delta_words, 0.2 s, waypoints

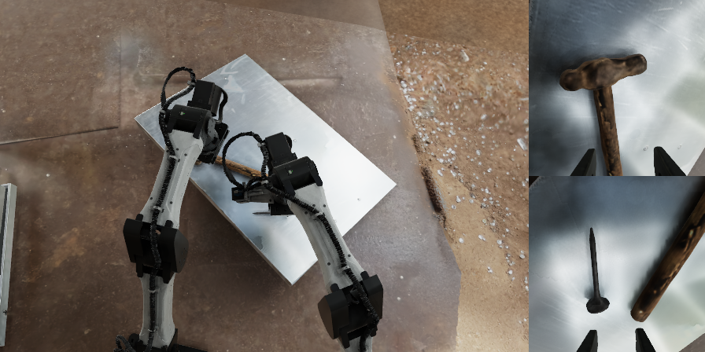R 36 917 346, -8 98 19, -5 -19 98, 28. L -128 912 484, 6 96 28, 43 -28 86, 42. Camera 1081, 0 91 40, 100 0 0

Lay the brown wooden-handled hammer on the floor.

R left 7 down 7 near 2 tipnear 2 ccw 4 tipright 2 L right 6 down 7 near 3 tipnear 3 ccw 2 tipright 1 close 1
